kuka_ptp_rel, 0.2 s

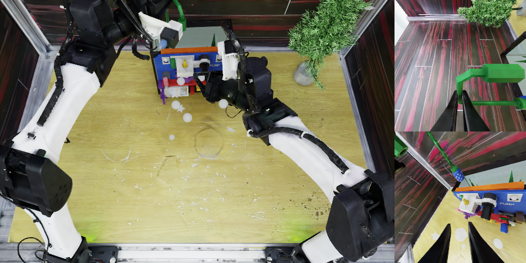R joints 27 97 73 5 -18 28, 440 -23 255, 66 67 -34, 45 -72 -53, 31. L joints -17 113 110 4 32 90, 540 56 416, 66 -75 0, 1 0 -100, 7. Camera 4 -5 857, 42 -1 -91, 0 -100 1

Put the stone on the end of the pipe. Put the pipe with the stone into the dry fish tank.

R: GRIP(30.1)
L: PTP_REL {A1 0.21, A2 0.14, A3 0.00, A4 -0.08, A5 0.24, A6 0.06}
L: GRIP(0.0)
